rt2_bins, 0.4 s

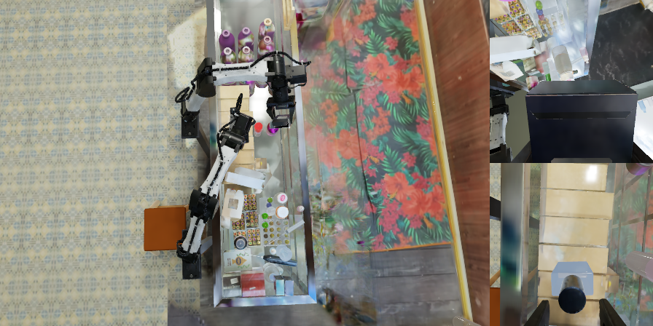R 210 193 115, -3 39 -92, 100 6 0, 40. L 397 198 255, 14 -75 -65, 96 -6 27, 59. Camera 231 -161 1454, 1 16 -99, 100 -4 0

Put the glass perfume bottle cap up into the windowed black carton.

0 128 128 128 128 128 128 150 128 128 128 127 128 128 100
